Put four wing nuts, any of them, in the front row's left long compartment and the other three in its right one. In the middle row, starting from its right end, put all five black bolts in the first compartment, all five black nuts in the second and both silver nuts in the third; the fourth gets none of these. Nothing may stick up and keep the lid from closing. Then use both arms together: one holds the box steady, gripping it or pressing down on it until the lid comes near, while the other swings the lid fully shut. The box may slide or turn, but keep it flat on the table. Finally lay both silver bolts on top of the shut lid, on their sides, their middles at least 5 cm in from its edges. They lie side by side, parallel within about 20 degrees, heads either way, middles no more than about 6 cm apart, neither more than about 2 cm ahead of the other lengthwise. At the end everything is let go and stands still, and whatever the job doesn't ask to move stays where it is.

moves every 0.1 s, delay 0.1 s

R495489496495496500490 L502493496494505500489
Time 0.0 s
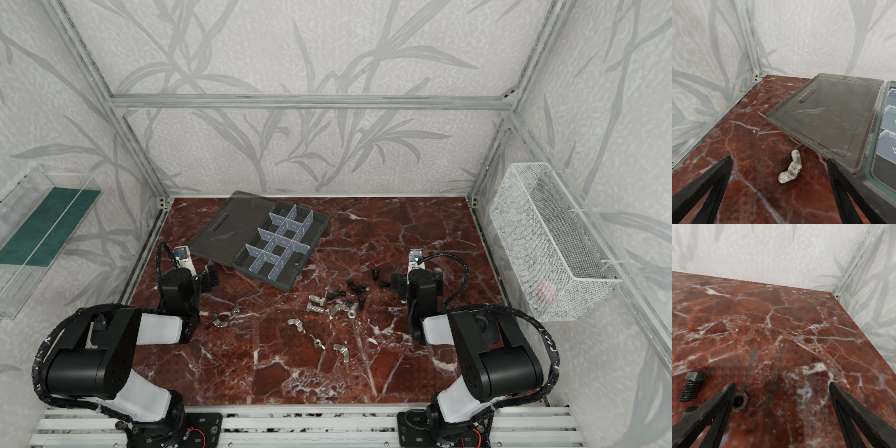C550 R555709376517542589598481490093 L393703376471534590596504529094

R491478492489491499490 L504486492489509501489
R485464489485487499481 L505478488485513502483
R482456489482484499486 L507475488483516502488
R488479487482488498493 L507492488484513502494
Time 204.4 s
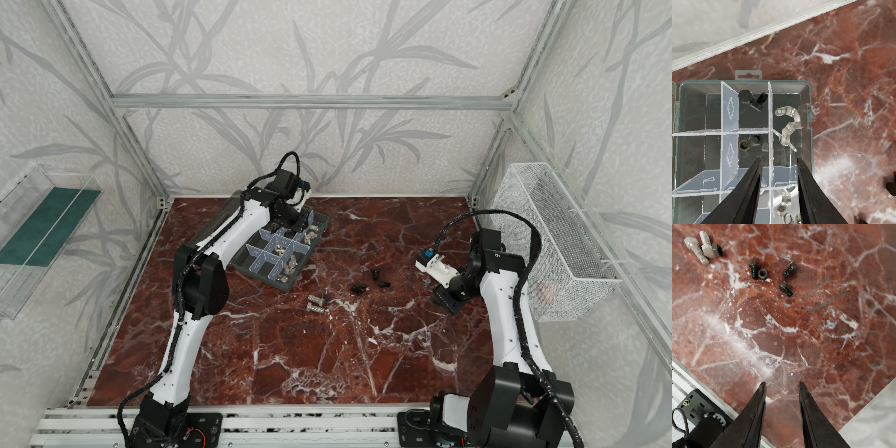C550 R559688343473592528572499570031 L474699409529586542590491457037

L515472481504492496500
L513475482504491496500
L515475480505491496500
L521472475505491496500
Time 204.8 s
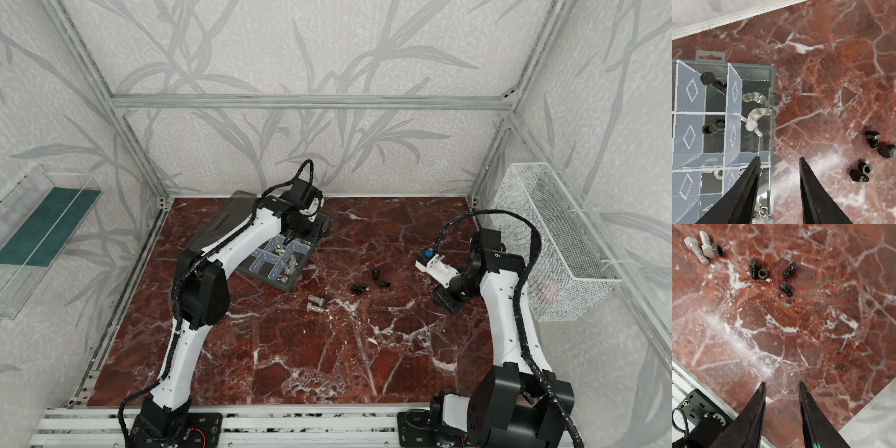C550 R559688343473592528572499570031 L481700401528587541592488462037

L520468479506494496500
L522467480506494495500
L519471479506492495500
L520474475505491495500
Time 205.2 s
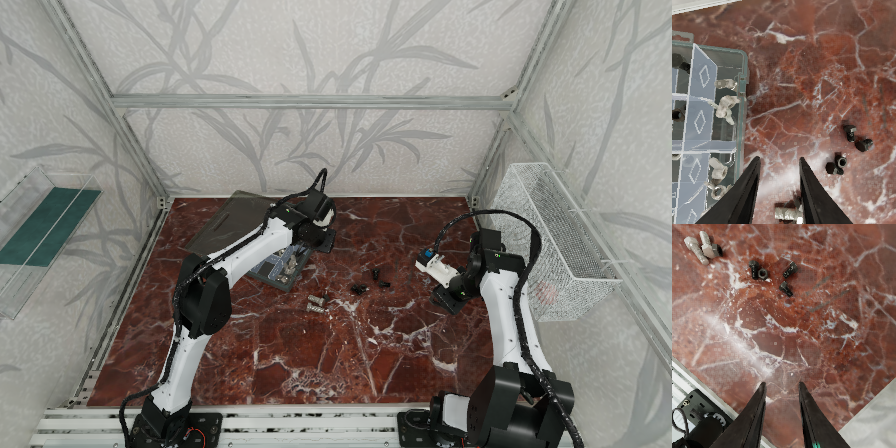C550 R559688343473592528572499570031 L490699393529587541593486465037

L514473482505492496500
L519471481506493495500
L519471480506493494500
L522471476506492494500
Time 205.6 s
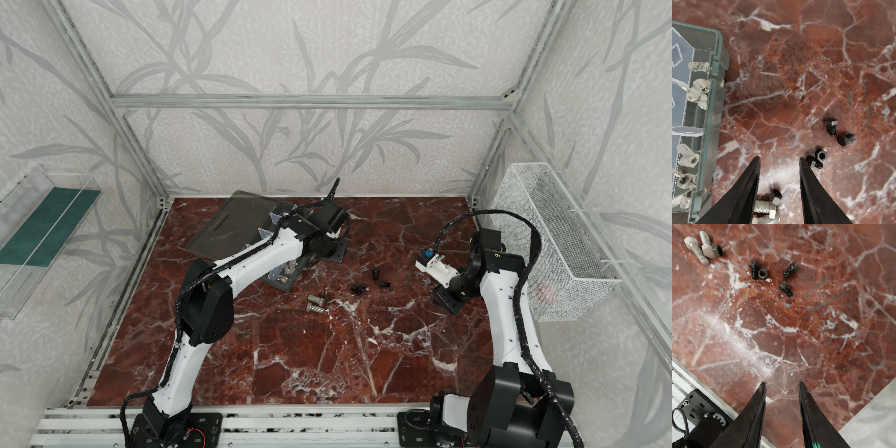C550 R559688343473592528572499570031 L498700384529586541594483469037

L517471481506493495500
L520473483506495495500
L521476485506496494500
L526478483506496494500
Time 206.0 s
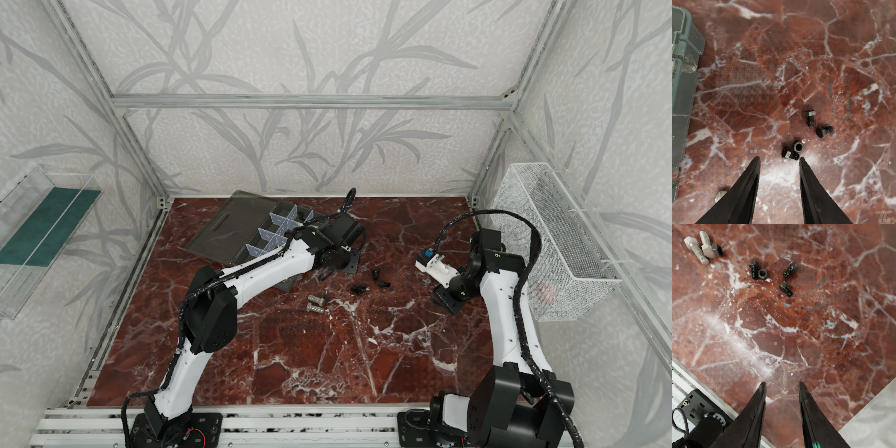C550 R559688343473592528572499570031 L507699376531585542594480471037

L522479487506497495500
L522493495505496496500
L520506506504495496500
L520516513504495497500
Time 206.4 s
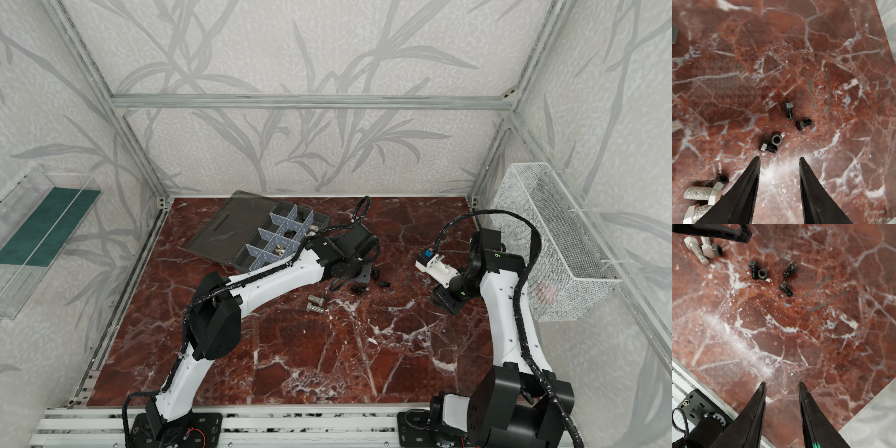C550 R559688343473592528572499570031 L516699371535583543593476470037

L512513512503496499500
L509510514503496499500
L508501515504496498500
L509499516505497497500
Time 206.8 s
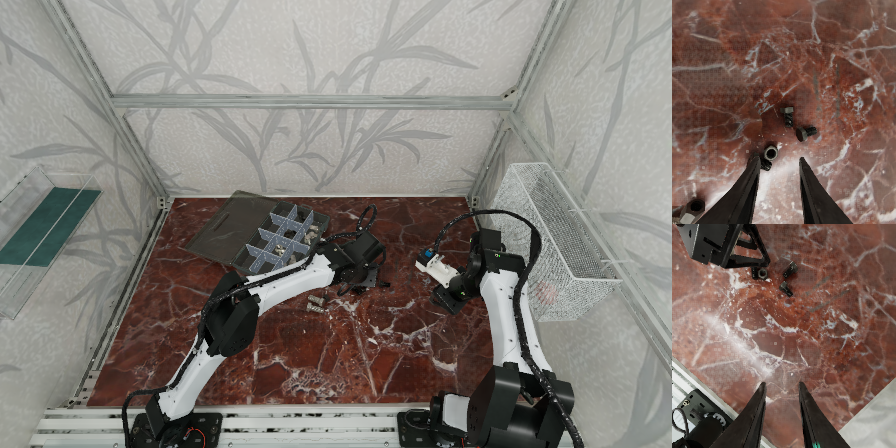C550 R559688343473592528572499570031 L519709373533585542593476473037

L506501515505497498500
L504501513504497499500
L503499513504497499500
L503495514504497499500
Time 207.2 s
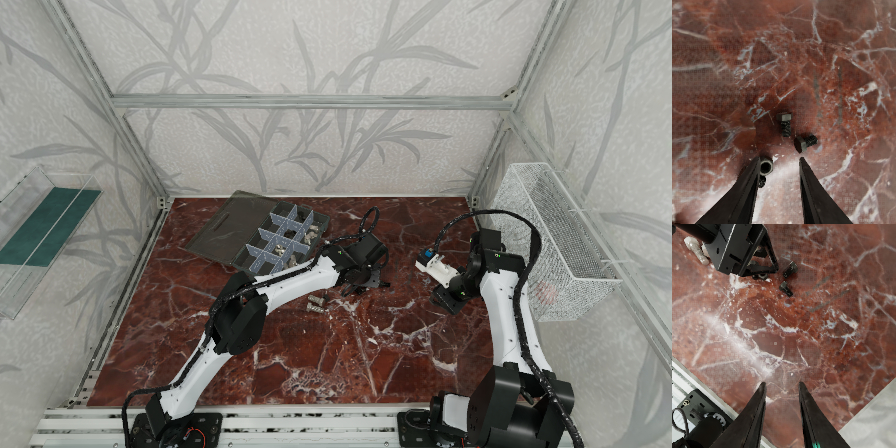C550 R559688343473592528572499570031 L522713375534584542593476474037

L502494513504498499500
L502495513504498499500
L501497511504498499500
L501497511504498499500
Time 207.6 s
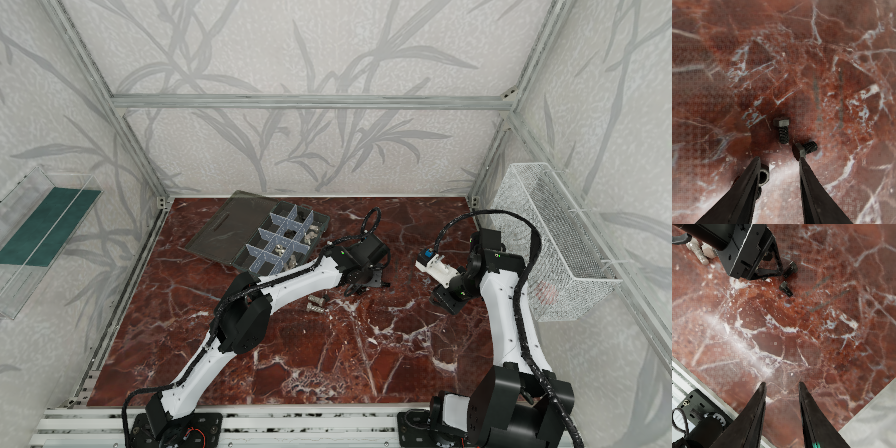C550 R559688343473592528572499570031 L523715376534584542593475474037

L500494510504498500500
L499491510504498500500
L499489509504498499500
L497489508504498500500
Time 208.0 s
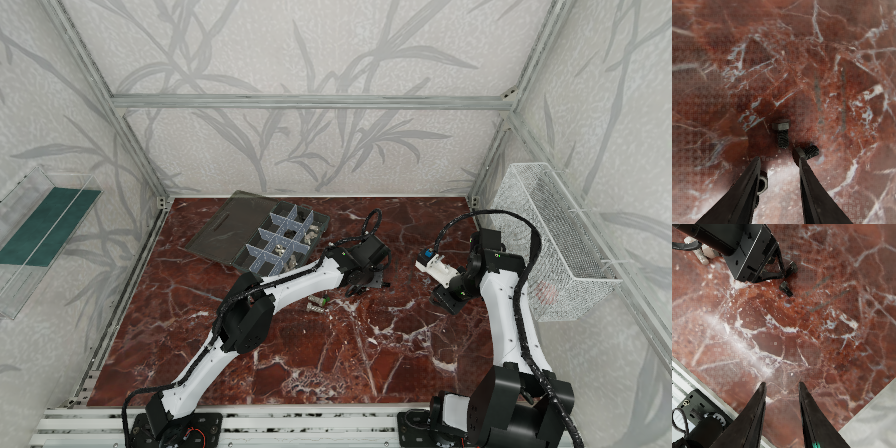C550 R559688343473592528572499570031 L524716376534584542593475474037

L497489508504498500500
L497490508504498500500
L497490508504498500500
L497490508504498500500
L497490508504498500500
L497490508504498500500
L497490507503498500500
L498491506
L498491505
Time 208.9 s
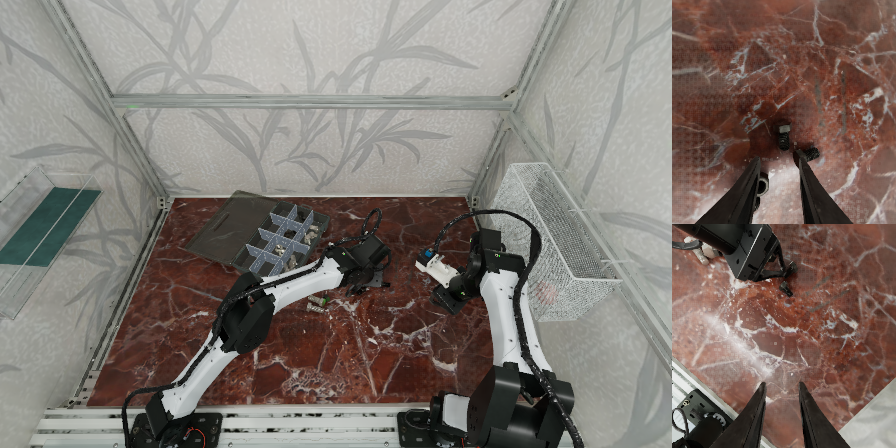C550 R559688343473592528572499570031 L523715377533583544594476475037

L498492504
L498493504
L498493504
L498493504
L498493504
L498493504
L498493504
L498493504
L498494503
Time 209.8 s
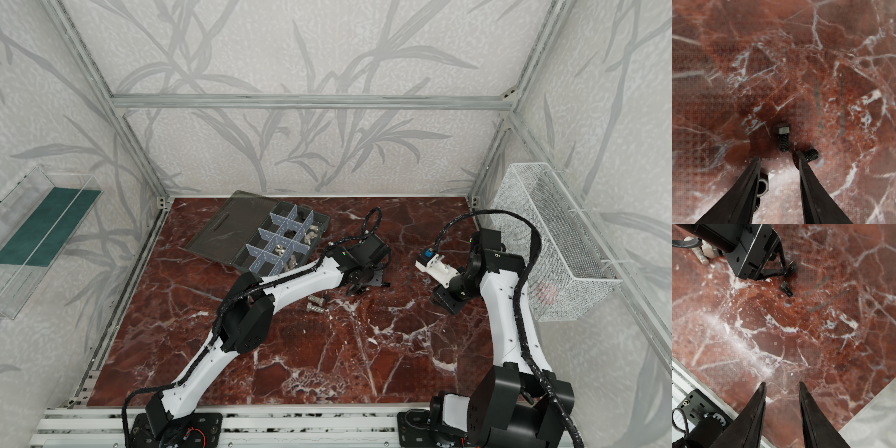C550 R559688343473592528572499570031 L523715378534583545594475475037

L498496501
L499496500
L500496499
L500496499
L500497499
L499497499
L499498498
L499498498
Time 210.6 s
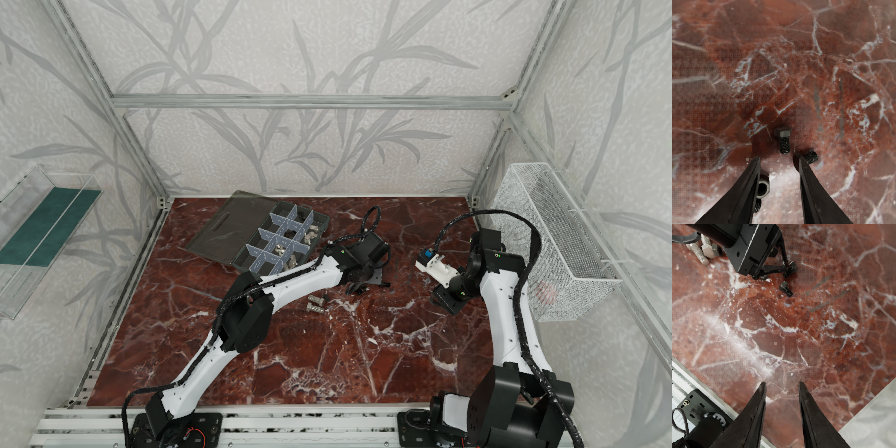C550 R559688343473592528572499570031 L523714379534582546594475475037

L501503499
L502507500
L504511502500499500500
L505515504
L505515503
L504518503
L504517503
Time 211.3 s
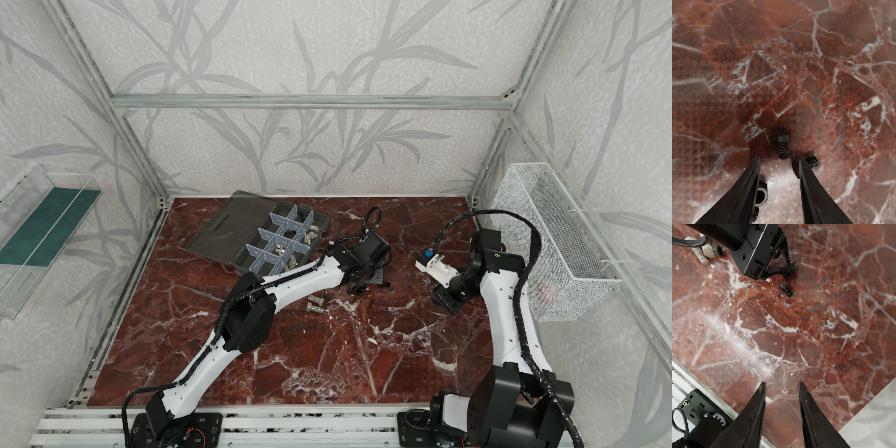C550 R559688343473592528572499570031 L524716380533582546594475476037

L505515504
L504516505
L504516504
L503517504
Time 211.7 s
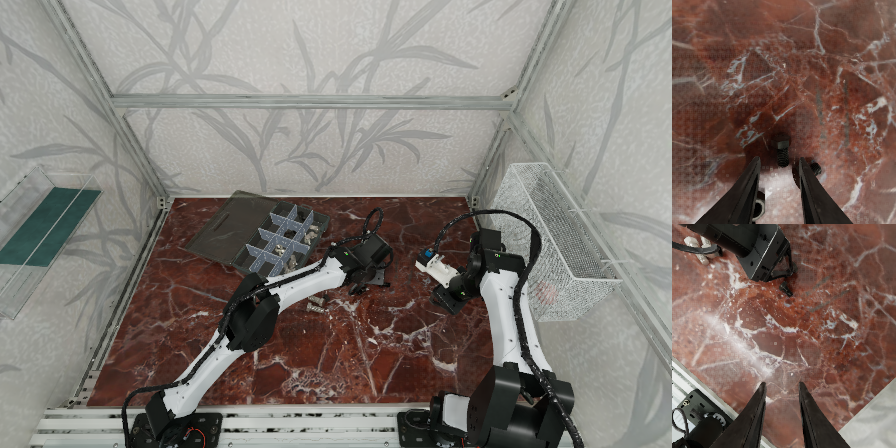C550 R559688343473592528572499570031 L525718381533582546594475476037

L502514503
L502511502
L502509502
L502508502
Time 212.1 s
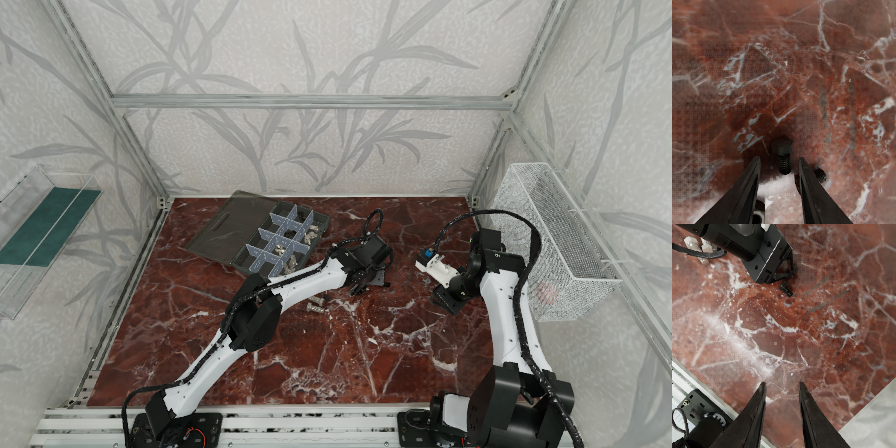C550 R559688343473592528572499570031 L526720381533582546594475476037

L501509501
L501510500
L501510500
L500510500
L500510500
L500510500
L500510500
L500510500
L500510500
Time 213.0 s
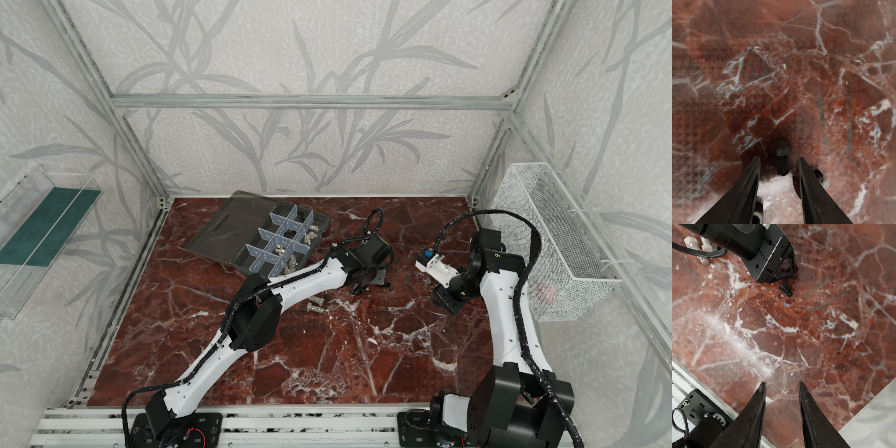C550 R559688343473592528572499570031 L526719382534582547594475476037

L500510500
L500509500
L500508500
L500507500
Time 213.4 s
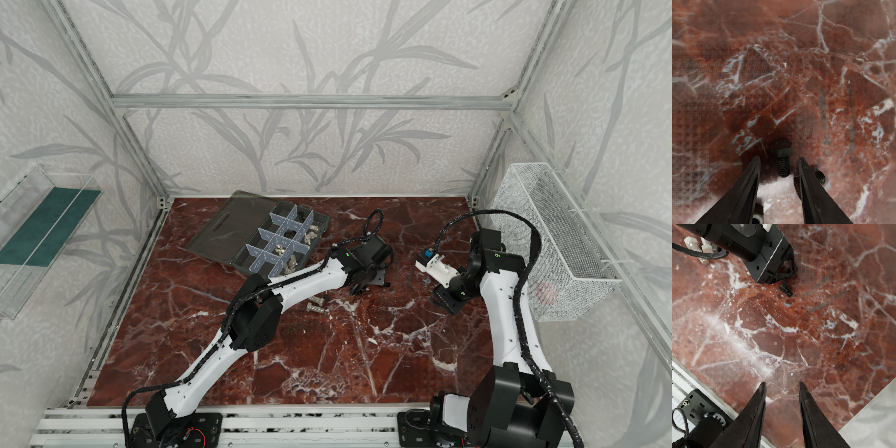C550 R559688343473592528572499570031 L526720382534582546594475476037

L500507500
L500507500
L500507500
L500507500
L500507499
L500507499
L500506499
L500505499
L500505499
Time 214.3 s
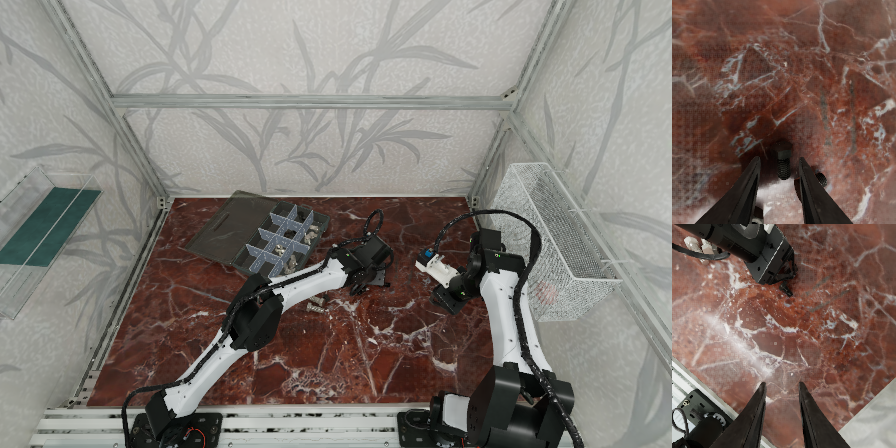C550 R559688343473592528572499570031 L526721382534582546594475476037

L500504499
L500504499500500500463
L500503499500500500463
L499504499499500501484
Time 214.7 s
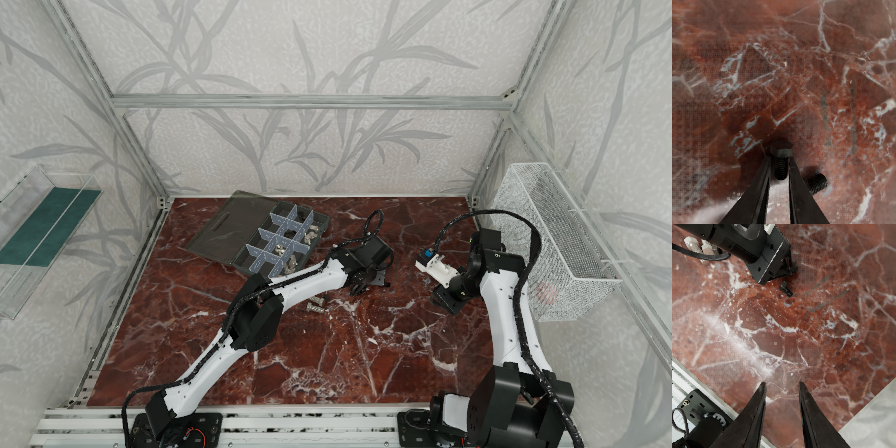C550 R559688343473592528572499570031 L526721382534582547594475476013

L499504498499500501487
L499504498499500501487
L499504498499500501487
L499504498
L499504498
L499504498
L499504498
L499503498
L499503498
L499503498
L499503498
L499503498
L499503498
L499503499
L499503499
L499503498
L498503498
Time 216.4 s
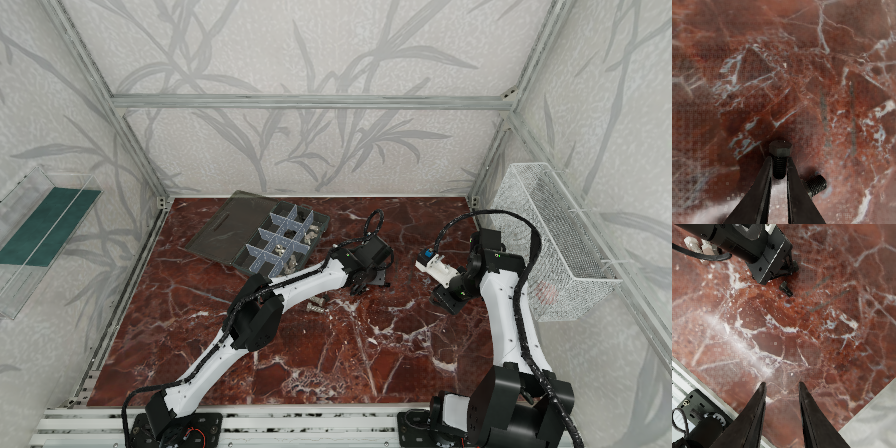C550 R559688343473592528572499570031 L526721382534582547594475476013

L498503498
L498503498
L498503498
L498503498
L498503498
L498503498
L498503498
L498503498
L498503498
L498503498
L498503498
L491493493499500504490
L484484489499500507490
L482462484501503508490
L481440480504505508490
L481420490508507503490
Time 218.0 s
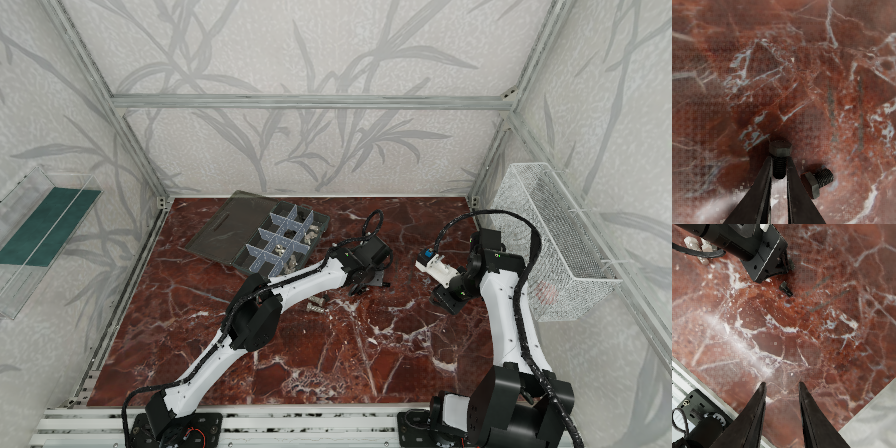C550 R559688343473592528572499570031 L521720379527586544596482477013

L491424497510507498490
L493417506513508495490
L486437517512507495490
L477453526511507497490
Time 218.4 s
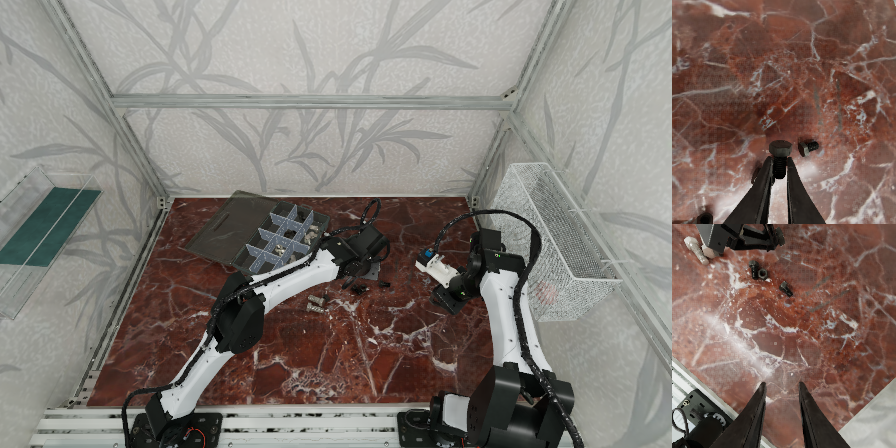C550 R559688343473592528572499570031 L519703378530583547594484469013

L471463534511506496490
L472464538511506495490
L476462536512507494490
L481457535513508494490
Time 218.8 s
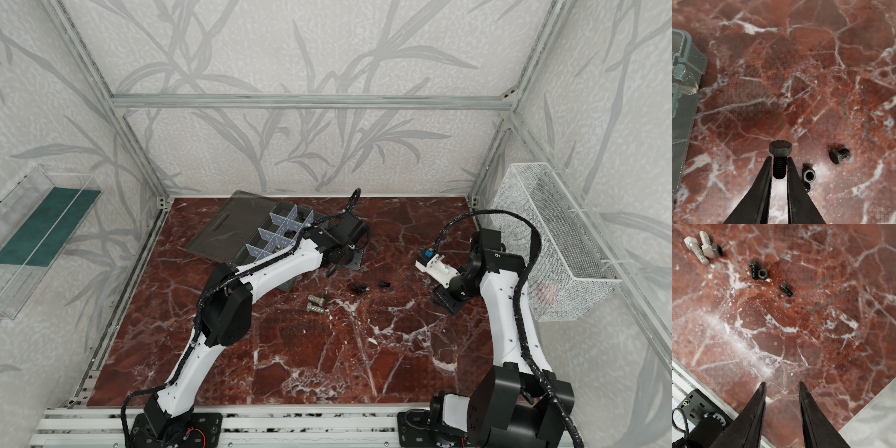C550 R559688343473592528572499570031 L505705388526584548594489469013

L491455525513508493490
L490455527514507493490
L486456528513507494490
L481457533514507495490
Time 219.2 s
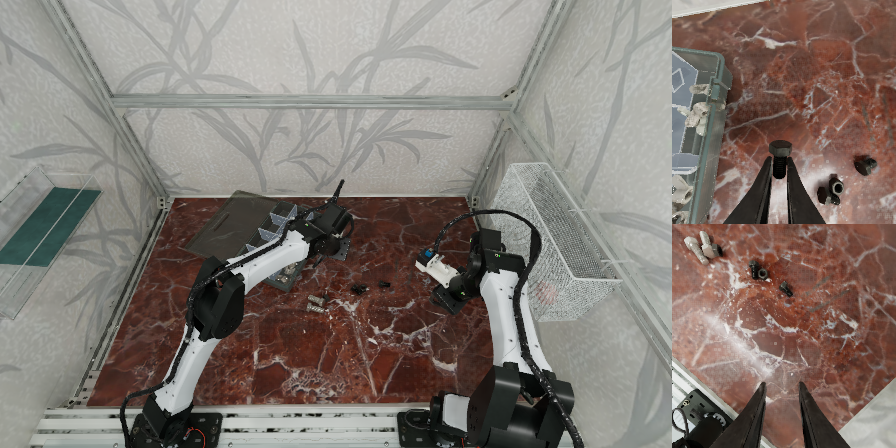C550 R559688343473592528572499570031 L497705395527583549593491465013

L485457529513506494490
L483458529513506495490
L484458529513507495490
L481458532514507495490
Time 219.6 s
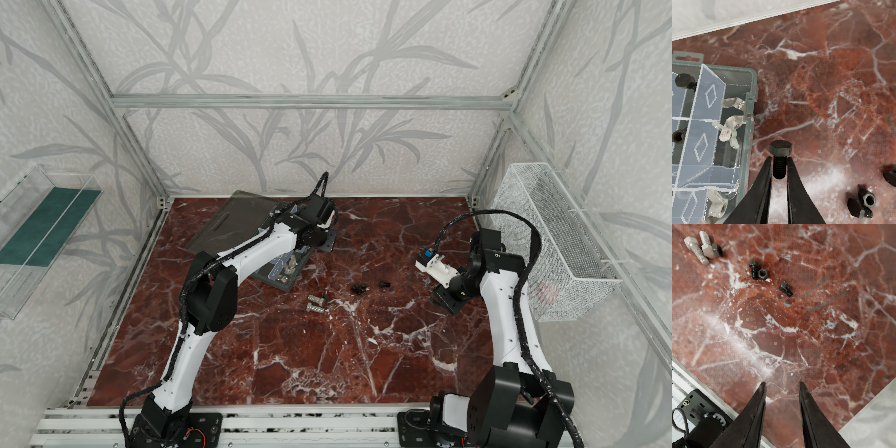C550 R559688343473592528572499570031 L488705403526582551593493463013

L487458527514506495490
L485460530514506495490
L485461531514506495490
L482462534514507496490
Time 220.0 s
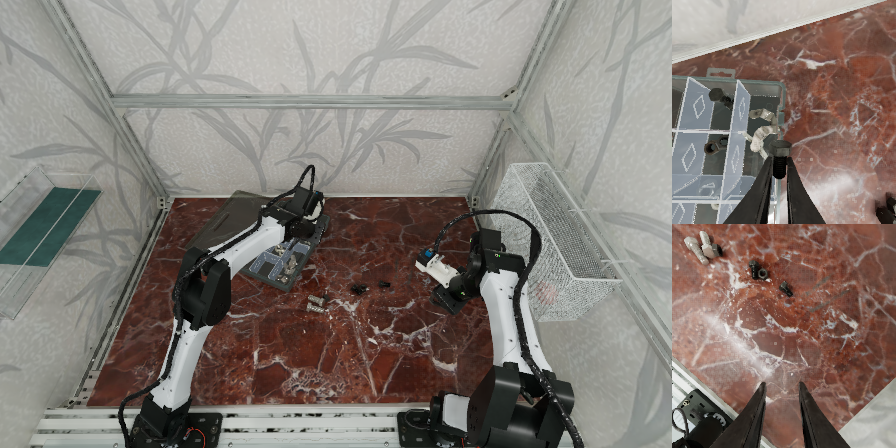C550 R559688343473592528572499570031 L479704411527580553592495461013

L487463531513506496490
L487463535514505496490
L488466538515504496490
L485473541514504496490
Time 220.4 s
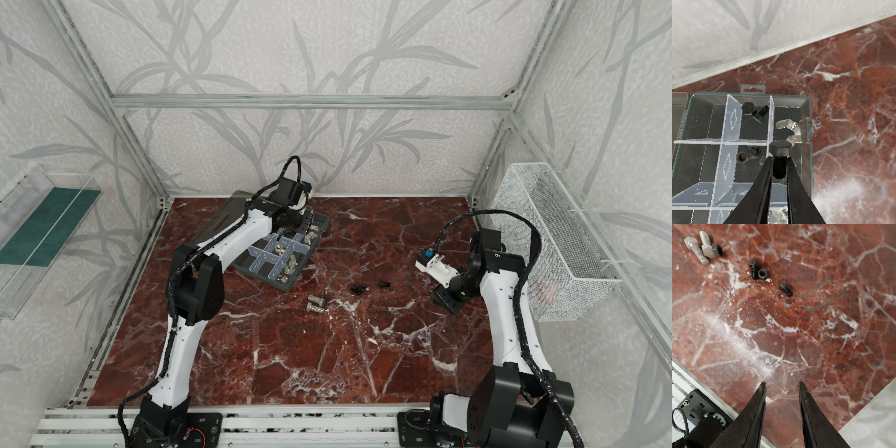C550 R559688343473592528572499570031 L471700419527577557592497461013

L489478534513504496490
L493488535512504497490
L499496534513504497490
L506494530512505496490
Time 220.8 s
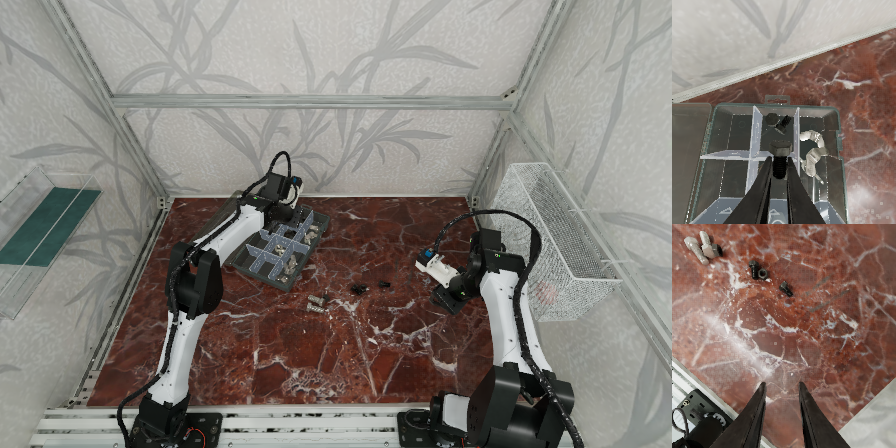C550 R559688343473592528572499570031 L464704427526576560592499461013

L510499525511504497490
L511499524511504497490
L512497523511503497490
L511501520509503497490
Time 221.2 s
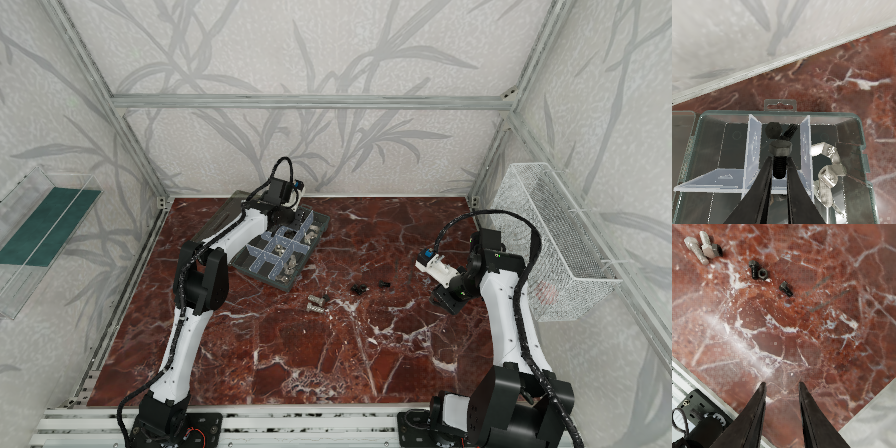C550 R559688343473592528572499570031 L465710431527574561592500460013

L509498515507503498514
L507496510505503498506
L505495506504503499500
L505495505503503499500
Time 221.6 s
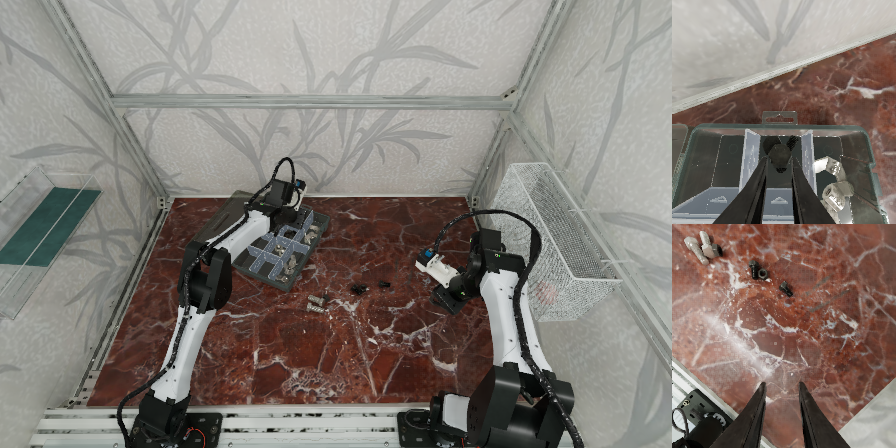C550 R559688343473592528572499570031 L466711433528572563592500460022

L504495505503502499500
L504494505503502499500
L503486497499503501507
L501479489496503502500
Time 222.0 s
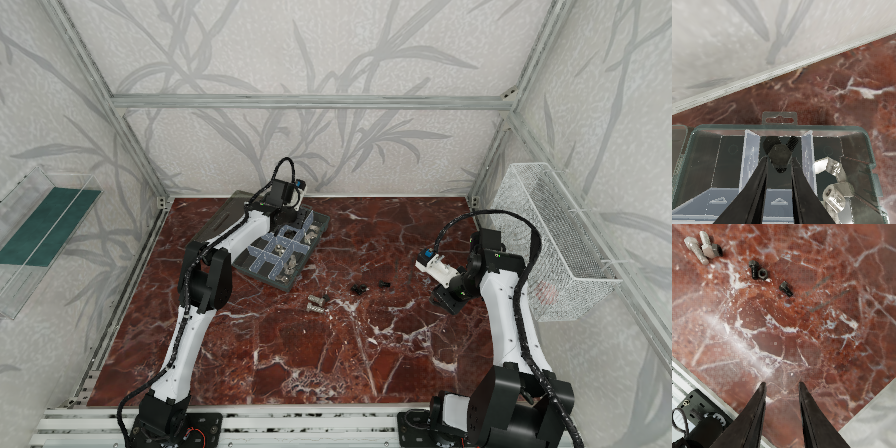C550 R559688343473592528572499570031 L466711433528573563591500460022

L510462477497505503514
L519446469499506503512
L523446460500506503524
L527448454500506502517
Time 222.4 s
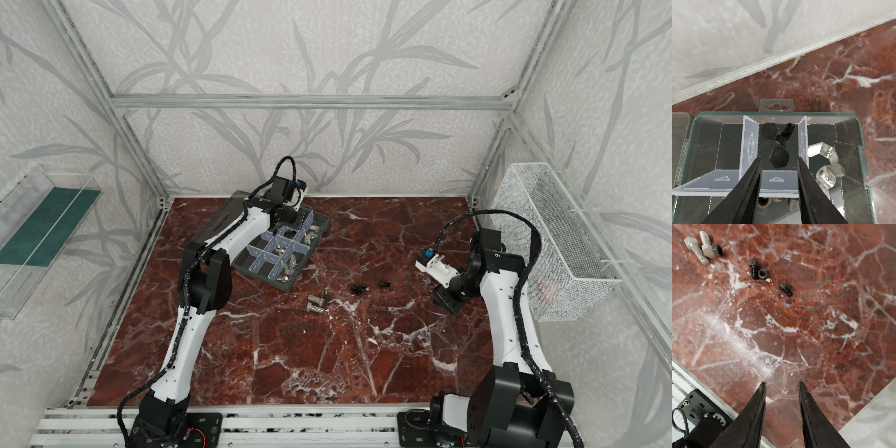C550 R559688343473592528572499570031 L466708427523579557591503460040

L534455450500508500510
L530463463501506498500
L522469468501505498506
L518472468501503498506
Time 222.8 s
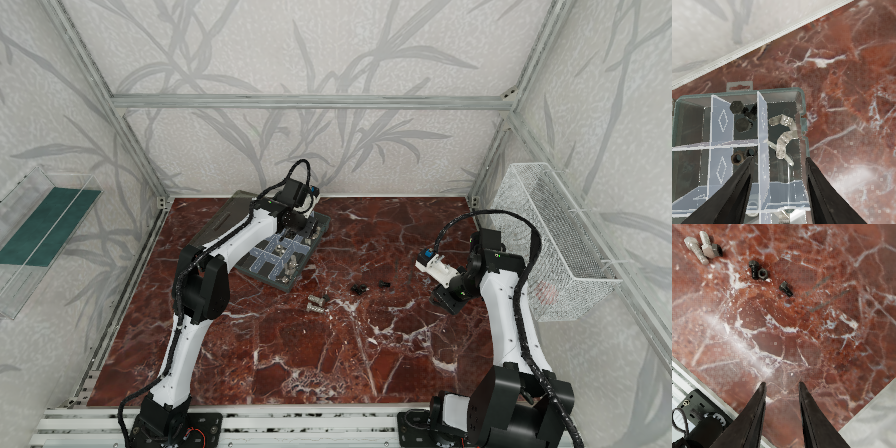C550 R559688343473592528572499570031 L476703413526582550587502451052

L516472463501503499500
L517468470503503498500
L523465468503504497500
L524466467503504498500
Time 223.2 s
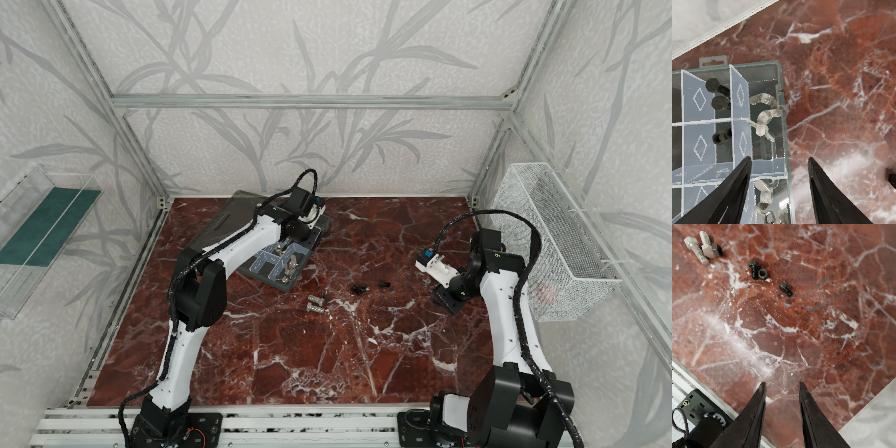C550 R559688343473592528572499570031 L480704402525586545586502448055

L522470462501504499500
L518472469502503498500
L518473468501503498500
L518473467501503498500
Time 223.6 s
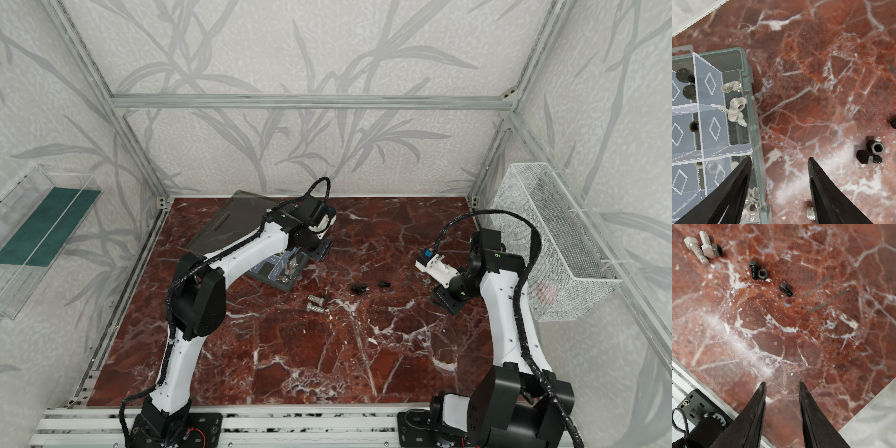C550 R559688343473592528572499570031 L485703391525588540583502444055

L520473462501504498500
L518473468502504498500
L521473468502504497500
L522474470502504497500
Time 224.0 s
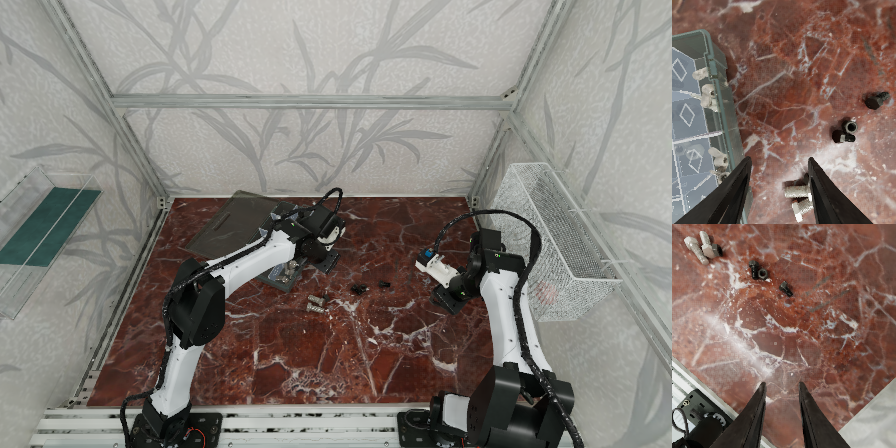C550 R559688343473592528572499570031 L491702381525590536580502440055

L524476465502504497500
L521477471502504496500
L523483472502505496500
L524488475502505496500
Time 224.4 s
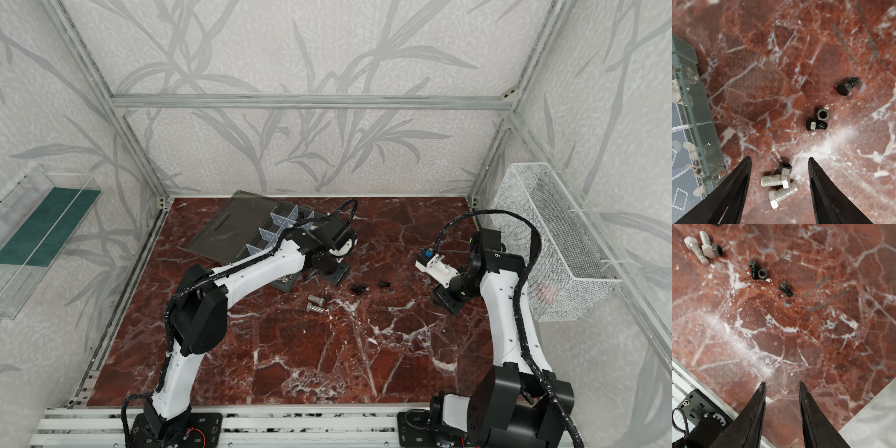C550 R559688343473592528572499570031 L499703371525591533577502436055

L526494473501505497500
L523493478502504496500
L521500487501504497500
L516507497501502497500
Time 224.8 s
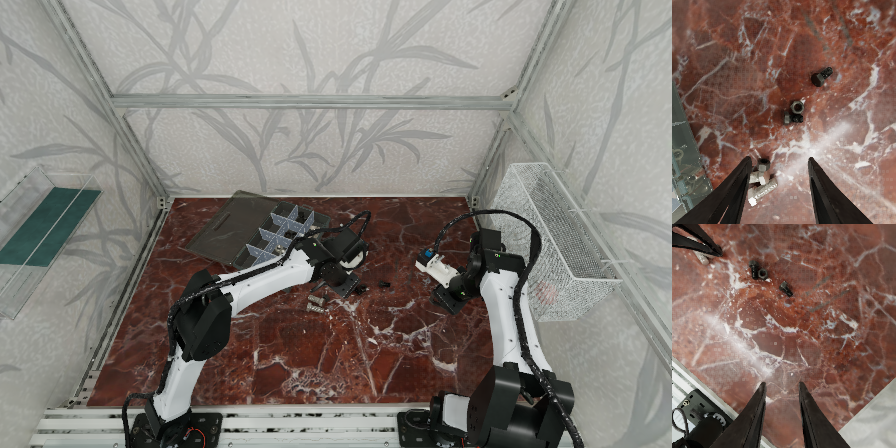C550 R559688343473592528572499570031 L504704363526592530573501432055

L516511503501502497500
L516511504501502497500
L516505505502502496500
L516498506503502495500
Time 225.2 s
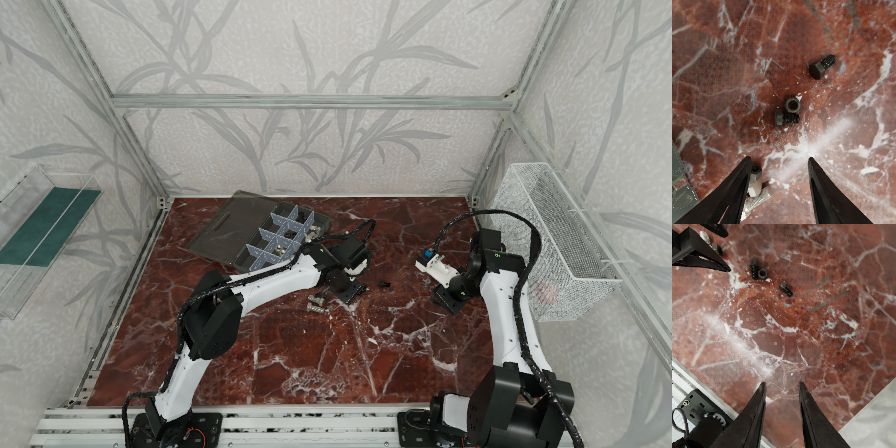C550 R559688343473592528572499570031 L505712363523593527573502431055

L516494507503502494500
L516494507503502494500
L516495507503502494500
L516496507503502494500
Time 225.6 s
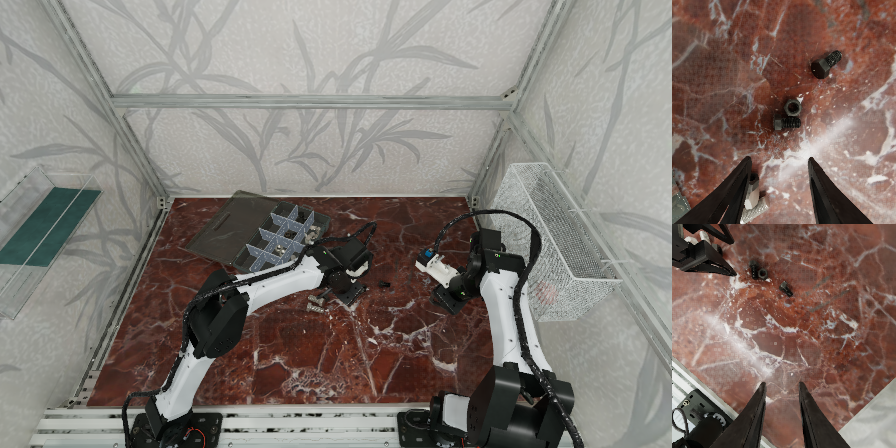C550 R559688343473592528572499570031 L506714363523593527573502431055

L516495507503502494500
L515492506503502494500
L514489505503502494500
L514487505503502494500
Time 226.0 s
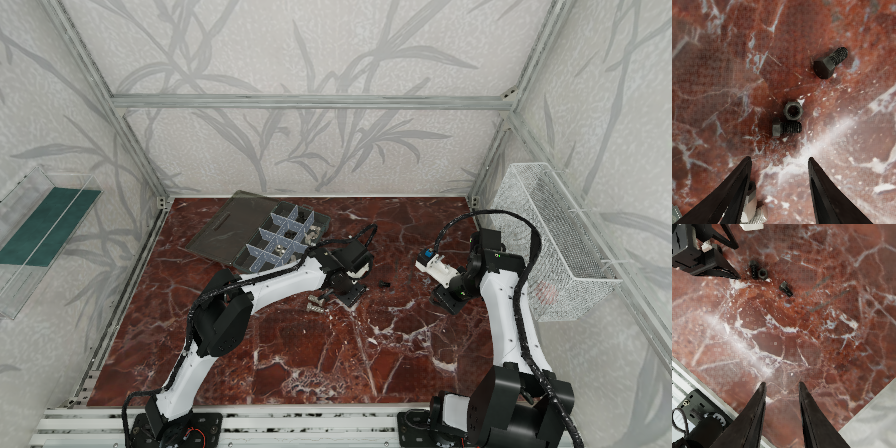C550 R559688343473592528572499570031 L506716364523594527573502431055

L513487505503502494500
L513487505503502494500
L513488504503502494500
L513488504503502494500
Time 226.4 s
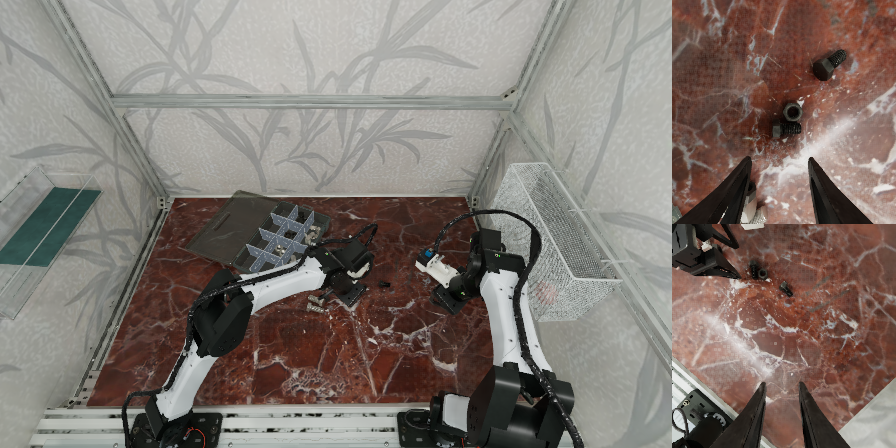C550 R559688343473592528572499570031 L507716364523593527573502431055

L513488504503502494500
L512489504503502495500
L512489503502502495500
L510489503502502495500
L510490503502502496500
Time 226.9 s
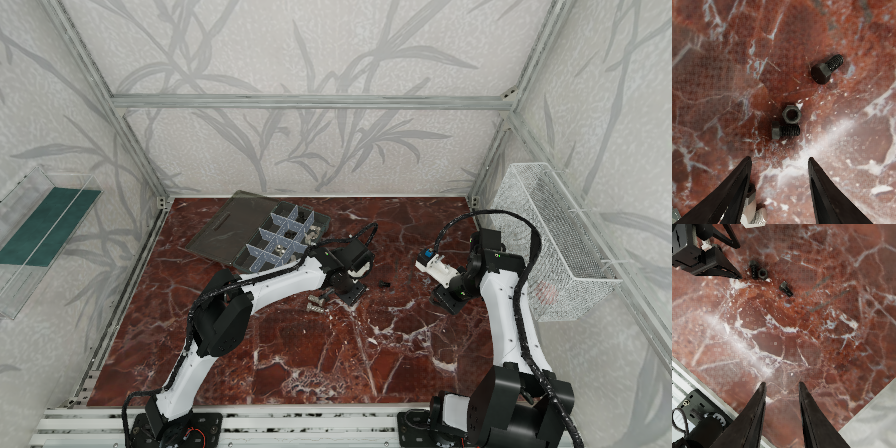C550 R559688343473592528572499570031 L507715365525593528573501431055

L508491502502502496500
L508491503502502496500
L508492502502502496500
L508492502502502497500
L507492502502502497500
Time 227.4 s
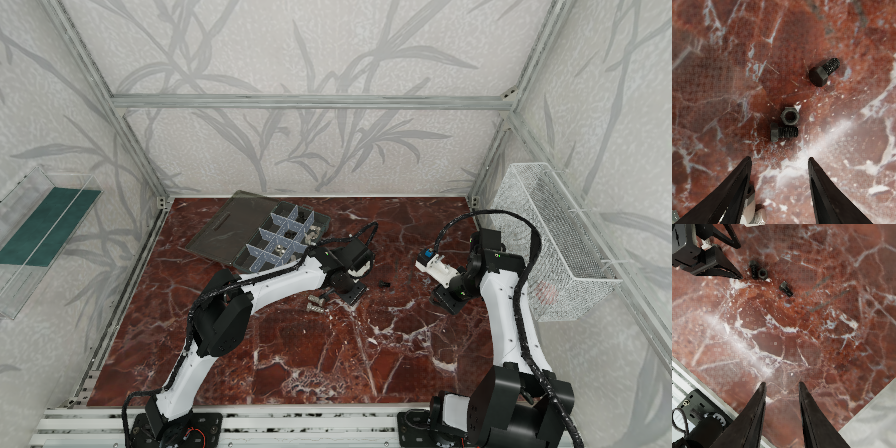C550 R559688343473592528572499570031 L508715365526593528573501431055

L507492502502501497500
L507492502502501497500
L507492502502501497500
L507492502502501497500
L507492502502501497500
L506492502502501497500
L506493501502501497500
L505494501
L504494500
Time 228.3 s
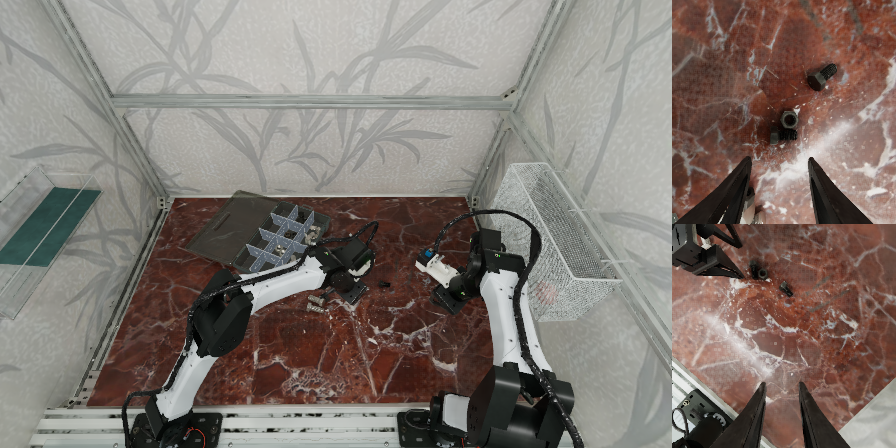C550 R559688343473592528572499570031 L509715365527592529573500431055

L503495499
L502495499
L504500501
L505504504500502499500
L506509505
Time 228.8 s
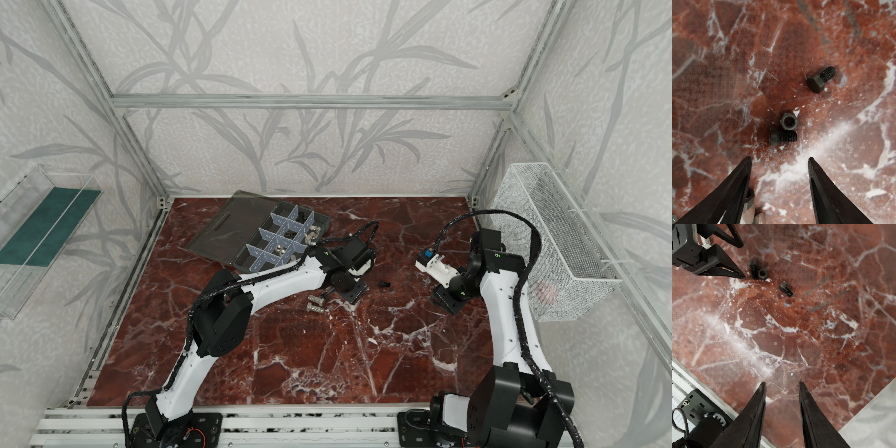C550 R559688343473592528572499570031 L509714366528592529572500431055

L507513506
L504512504
L504510504
L504507504
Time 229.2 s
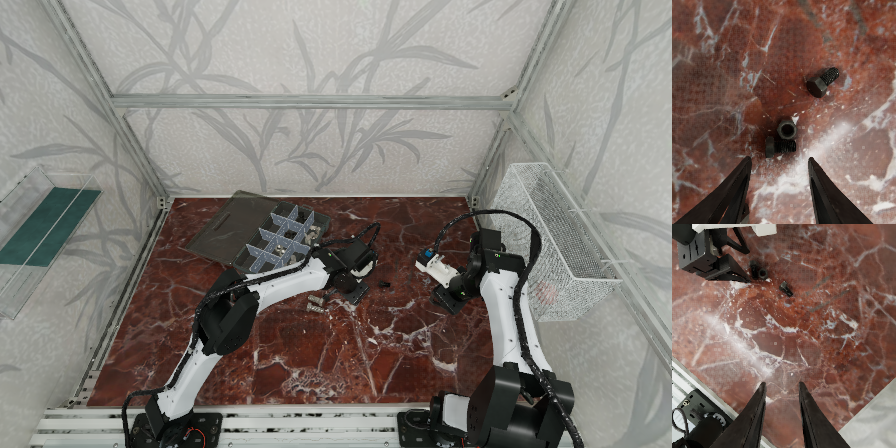C550 R559688343473592528572499570031 L511718366528592528572500430055

L505507505
L504506504
L503507503
L503507503
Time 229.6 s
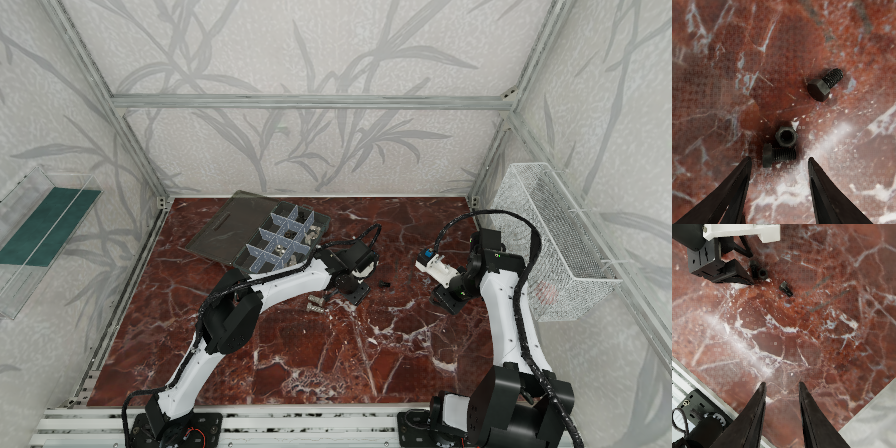C550 R559688343473592528572499570031 L512720367528592528572500430055

L503508504
L503508503
L502506502
L502502502
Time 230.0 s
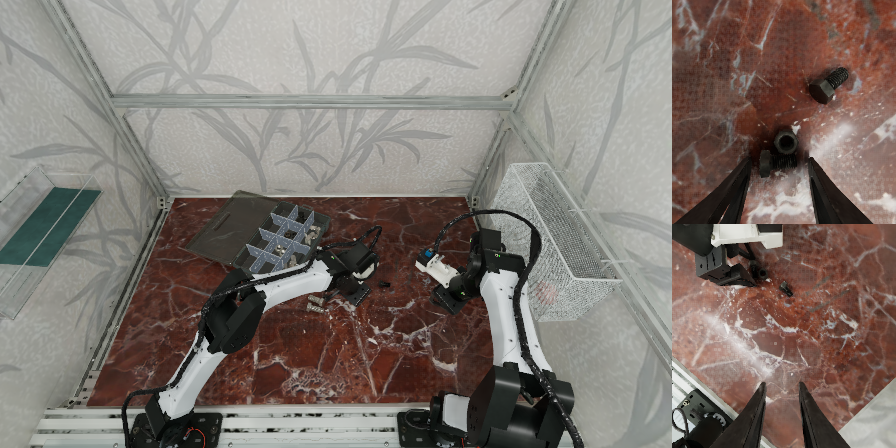C550 R559688343473592528572499570031 L512722368528592528572500430055

L501502502
L501502501
L501502501
L501502501
L501502501
L501502501
hold
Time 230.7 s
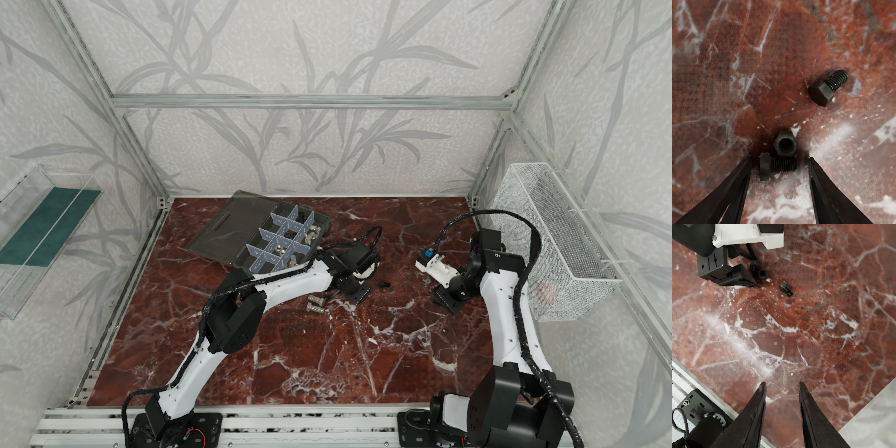C550 R559688343473592528572499570031 L513722368529591529571500430055

L499501501500501500460
L499502500500501500460
L498502500500500501463
L497503500500500501467
